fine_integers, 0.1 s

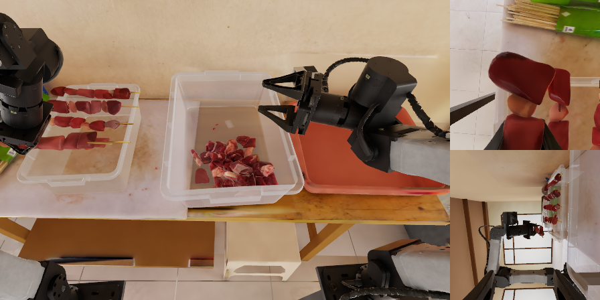R 295 -97 269, 34 94 -1, -1 0 -100, 60. L 274 392 184, 0 49 -87, 100 0 0, 30. Camera -59 11 570, 61 -5 -79, -7 -100 2
29519,-9740,26853,-15585,2842,-2656,5957,27432,39177,18371,-19357,-19280,-5085,2965

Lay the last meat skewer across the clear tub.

29520,-9739,26838,-15588,2850,-2647,5992,27463,39054,17293,-19453,-19249,-5159,0
